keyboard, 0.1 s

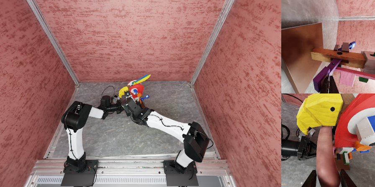R -61 663 455, -23 56 80, 92 -14 36, 34. L -102 809 539, 90 28 34, 27 -96 8, 0. Camera 889, 0 77 64, 100 0 0

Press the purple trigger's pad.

R> a2 r1 w5 x34
